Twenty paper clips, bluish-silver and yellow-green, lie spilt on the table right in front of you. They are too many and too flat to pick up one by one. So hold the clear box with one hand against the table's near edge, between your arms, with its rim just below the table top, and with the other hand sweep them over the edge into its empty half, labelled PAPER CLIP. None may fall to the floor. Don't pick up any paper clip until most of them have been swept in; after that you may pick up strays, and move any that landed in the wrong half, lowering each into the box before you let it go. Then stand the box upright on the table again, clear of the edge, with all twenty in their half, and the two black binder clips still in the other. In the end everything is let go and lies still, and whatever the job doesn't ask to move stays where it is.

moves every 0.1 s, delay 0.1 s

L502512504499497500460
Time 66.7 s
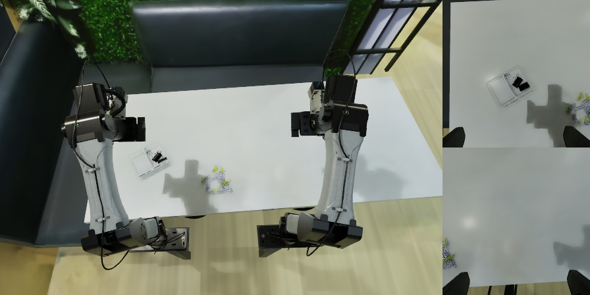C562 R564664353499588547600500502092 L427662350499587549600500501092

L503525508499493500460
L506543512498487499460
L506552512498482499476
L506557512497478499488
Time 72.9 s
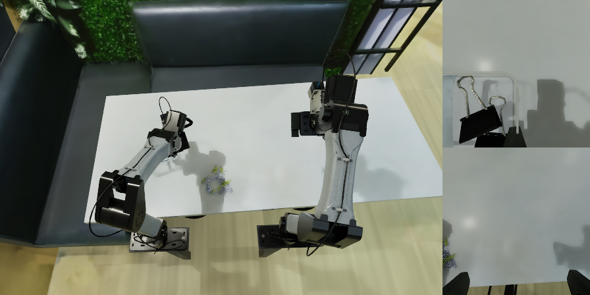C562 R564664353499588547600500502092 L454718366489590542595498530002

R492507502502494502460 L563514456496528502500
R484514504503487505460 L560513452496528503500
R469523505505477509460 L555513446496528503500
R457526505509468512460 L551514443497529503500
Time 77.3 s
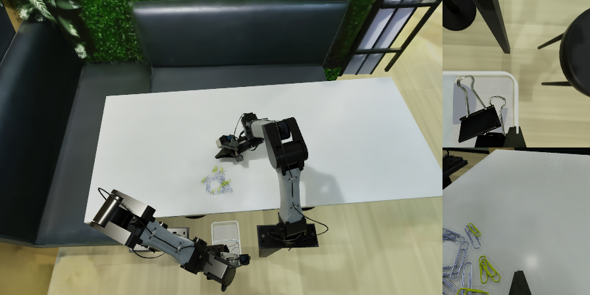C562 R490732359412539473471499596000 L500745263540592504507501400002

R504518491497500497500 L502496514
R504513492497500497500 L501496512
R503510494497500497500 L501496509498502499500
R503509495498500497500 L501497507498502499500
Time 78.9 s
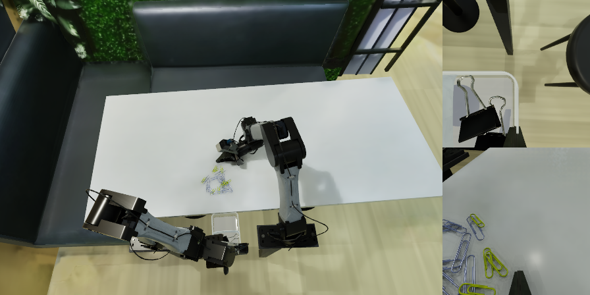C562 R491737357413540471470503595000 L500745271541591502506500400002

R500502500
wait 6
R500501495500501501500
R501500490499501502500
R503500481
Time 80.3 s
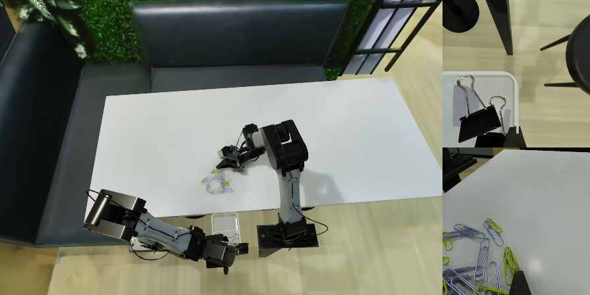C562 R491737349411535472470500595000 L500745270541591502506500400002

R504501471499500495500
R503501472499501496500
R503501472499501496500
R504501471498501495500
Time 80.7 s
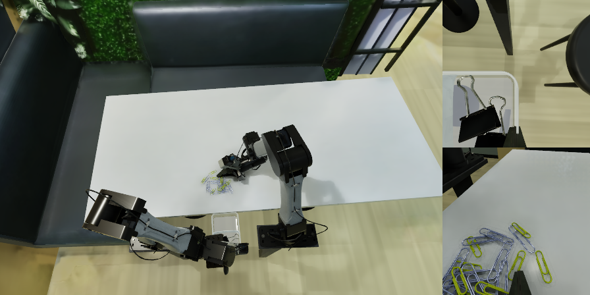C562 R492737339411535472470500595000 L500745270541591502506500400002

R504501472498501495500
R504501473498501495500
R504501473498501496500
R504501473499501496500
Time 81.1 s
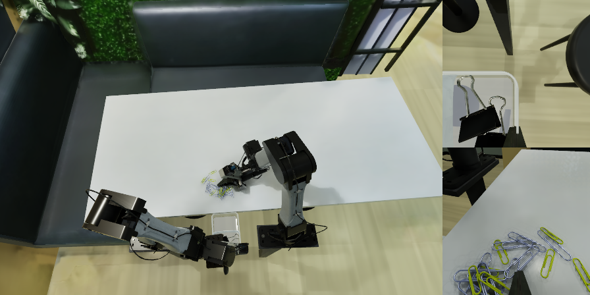C562 R492737330411535471469500595000 L500745270541591502506500400002

R504502473499501495500
R503502475498502495500
R503502479498502495500
R503501488498502495500
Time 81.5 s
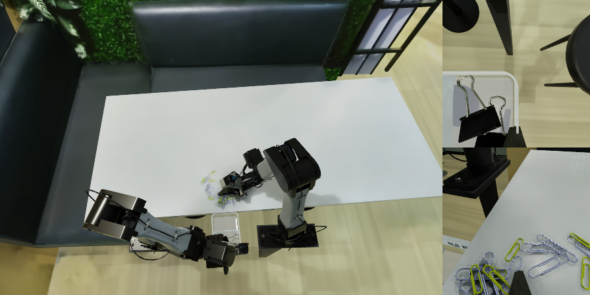C562 R493737321411536470468500595000 L500745270541591502506500400002

R502501495499502496500
R501501500500502496500
R501501501500502496500
R501501501500502496500
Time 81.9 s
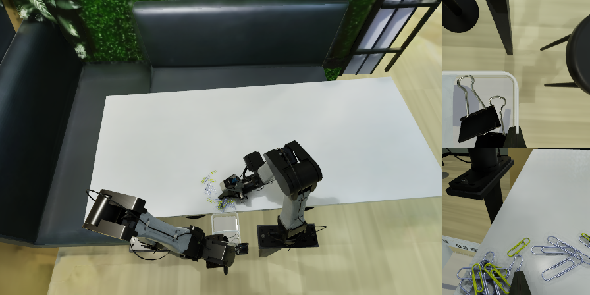C562 R493737319412536470469502595000 L500745270541591502506500400002

R501501501501502497500
R501501501501501497500
R501501502
R500501503
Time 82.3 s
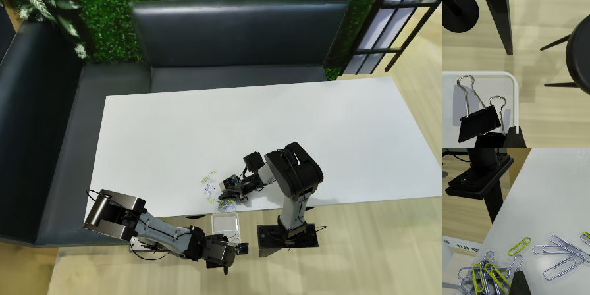C562 R493737318412537471470503595000 L500745270541591502506500400002

R500501503
R500500503
R500500502
R500500503
R500500503
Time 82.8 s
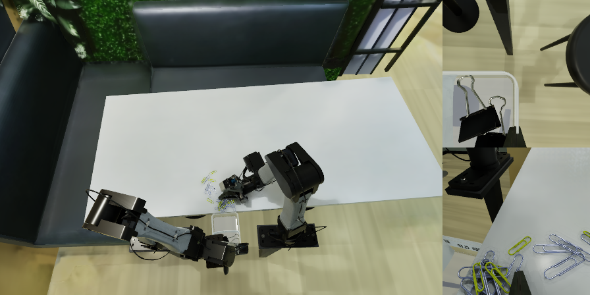C562 R493737318412538471470504595000 L500745270541591502506500400002

R500500502
R499500502
R500500502
R500500502
R500500502
R499500502
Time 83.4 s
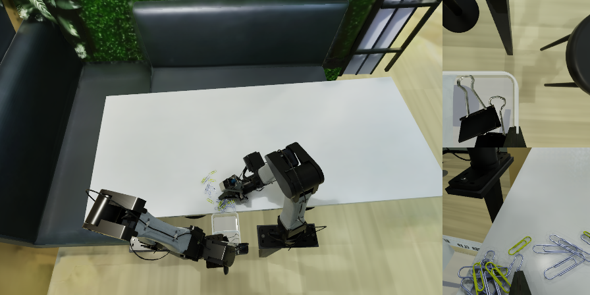C562 R493737318412538471470503595000 L500745270541591502506500400002

R499500502
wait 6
R500501497499497501500
R501501494499493501500
R501501491500488503500
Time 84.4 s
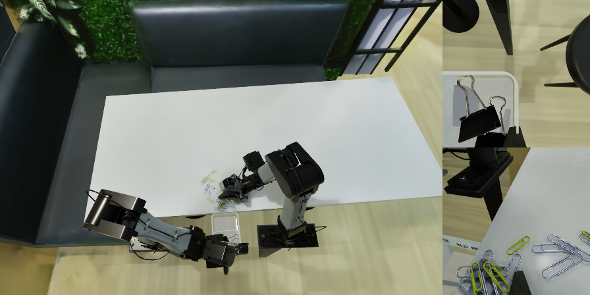C562 R493737319413539470469504595000 L500745270541591502506500400002

R501502487502485504500
R501502484503483506500
R501502482504482506500
R499501483504482507500
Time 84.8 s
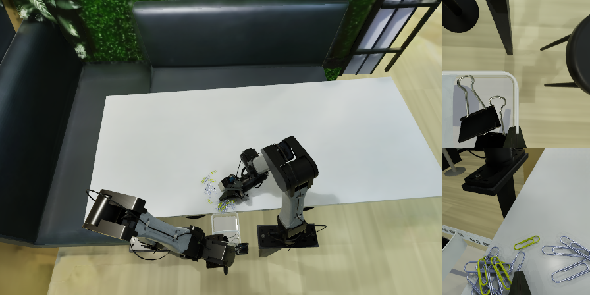C562 R494737316419539457457509590000 L500745270541591502506500400002

R499502485505484507500
R498502491505489507500
R498502493504494506500
R498501495501497504500
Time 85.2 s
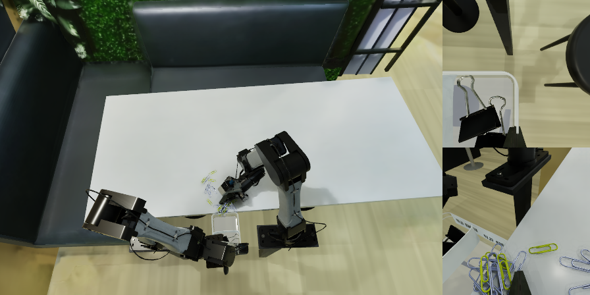C562 R494737313425539447444504583000 L500745270541591502506500400002

R499501495499498503500
R498501495498499503500
R499501495498499502500
R499501495
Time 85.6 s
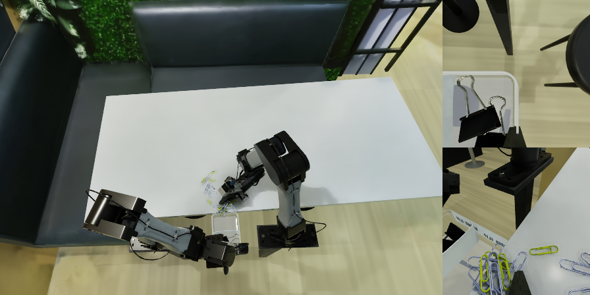C562 R494737313425538447443501582000 L500745270541591502506500400002

R499502496
R499502496
R499501496 L514495497
R499501496 L529490493499500498500
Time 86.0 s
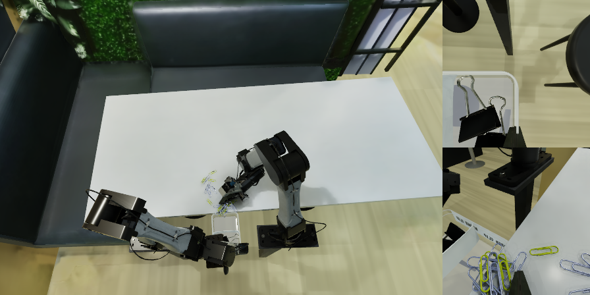C562 R494737313425538446442501582000 L500745270541591502506500400002

R499501496 L529489493
R499501496 L521491495
R500501495498505500500 L502500502500500500500
R500501494499511500500 L492507506500500502500
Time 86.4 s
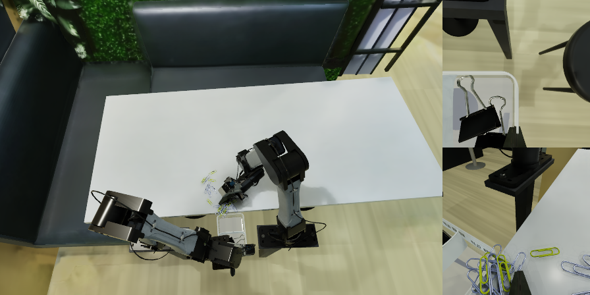C562 R493737313424537446443501582000 L506743269542591502507499400002

R502500491497517497500 L492507505
R505501487493521495500 L492506503500502502500
R507502483487522493500 L496502499
R508503480482521491500 L498501499
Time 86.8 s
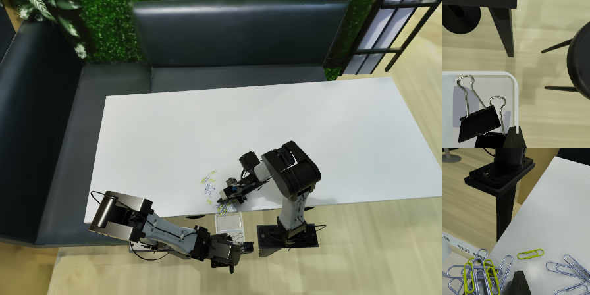C562 R492736314414537464456485589000 L504744271541591503508500400002

R508504482480515491500 L498501499
R507503486482509492500 L498501499
R505501491487505495500 L498501499
R505501491492503497500 L498501499
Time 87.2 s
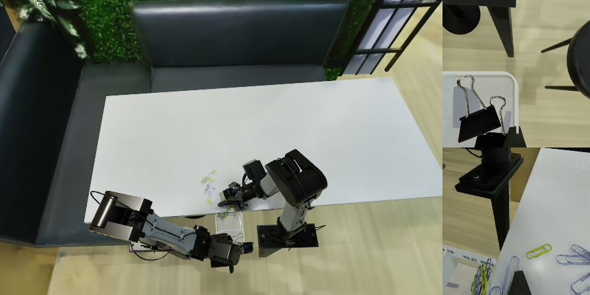C562 R493737311412538472468496595000 L504744271541591503507500400002

R505500491495502498500
R505501491495501499500
R503501493497501499500
R502501496
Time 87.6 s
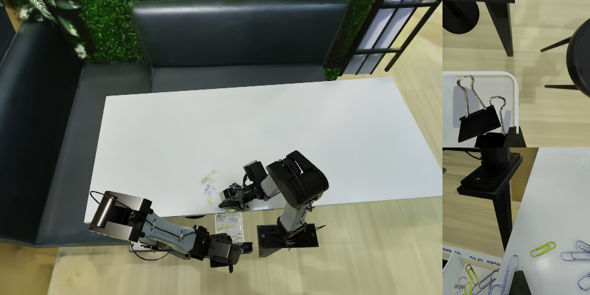C562 R493737310412539472470501595000 L504745271541591502506500400002

R502501496
R501500498
R501500498
hold
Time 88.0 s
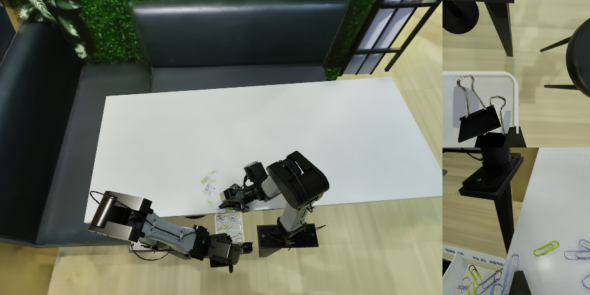C562 R494737309412538472471502596000 L504745271541591502506500400002

hold
R500501495
R501501491
R502501484
R502501480
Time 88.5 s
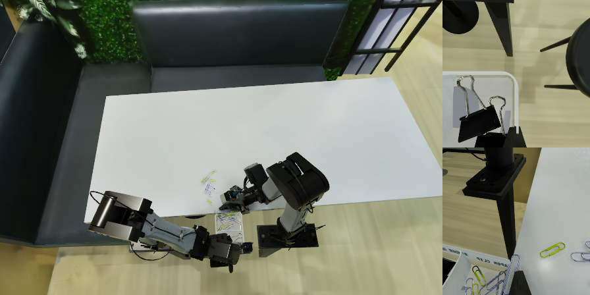C562 R494737307412538472470501595000 L504745271541591502506499400002

R502501480498499499500
R501501482497498498500
R501500487498497499500
R501499488499497499500
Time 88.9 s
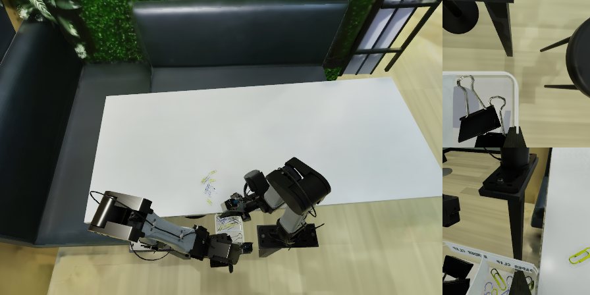C562 R495737300413538469467502594000 L504745271541591502506499400002

R500492494
R499486497
R495471508
R489457517502499505500
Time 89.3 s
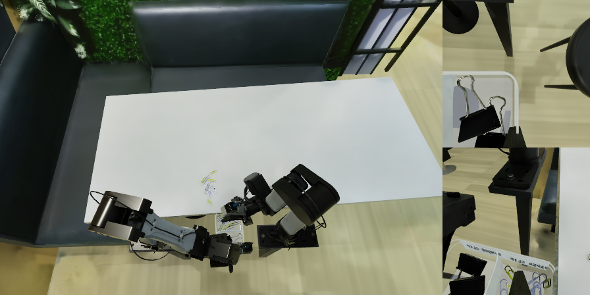C562 R497737296416543466467508594000 L504745271541591502506499400002

R475458546506498509500 L493499495
R464467569509498511500 L486499491500501499500
R462478578507498511500 L477500492
R464481576506496511500 L471502496
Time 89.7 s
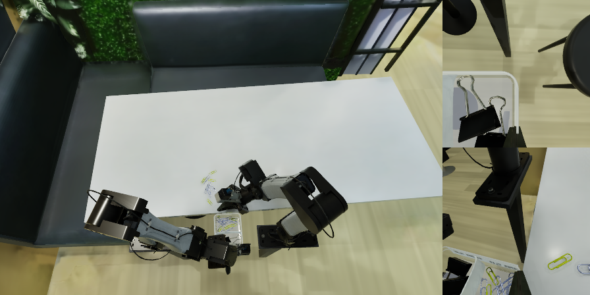C562 R491731308417546467469511594000 L501744269542591500504498400002

R464481576506496511500 L469502500502497501500
R463480578507496513500 L470502501502497501500
R464480578506497513500 L474502501502497500500
R465481577505497512500 L477502502502496500500
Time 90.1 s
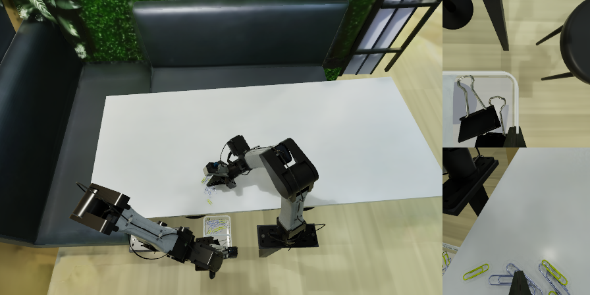C562 R481731332418546467468510594000 L491745268541591499503498400002

R472491559505497511500 L486501503502496500500
R479502541505498511500 L493501504502496499500
R489508519502498510500 L500500508503496500500
R493509509501498510500 L501500513504497501500
